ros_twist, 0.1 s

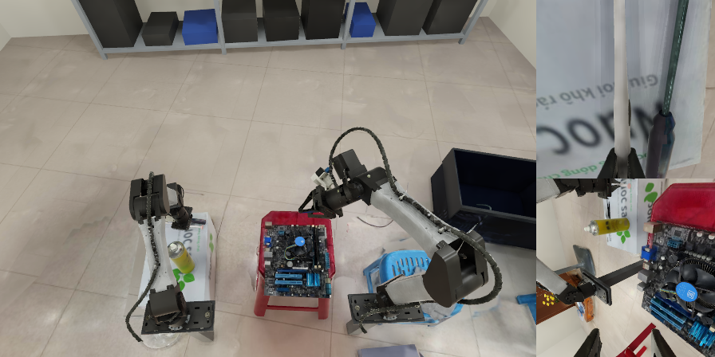R 236 -83 657, 0 72 -69, -1 -69 -72, 40. L 405 383 258, 7 -2 -100, 98 -19 8, 9. Camera -162 30 1423, 56 0 -83, -4 -100 -2

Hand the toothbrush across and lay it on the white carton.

right_twist: {linear: {x: 0.000, y: 0.000, z: 0.000}, angular: {x: 0.00, y: 0.00, z: 0.00}}
right_gripper: {position: 0.040}
left_twist: {linear: {x: 0.004, y: 0.000, z: 0.000}, angular: {x: 0.00, y: 0.00, z: 0.00}}
left_gripper: {position: 0.003}
